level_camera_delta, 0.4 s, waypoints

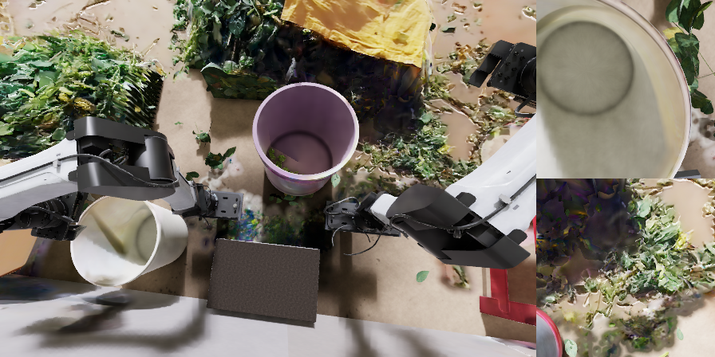R 401 406 265, 24 88 42, 87 -1 -48, 95. L -472 543 54, -12 99 9, 18 -7 98, 63. Camera 916, -6 97 24, 100 6 0

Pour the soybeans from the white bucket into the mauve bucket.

R500500500500500500500 L507493503501500499501
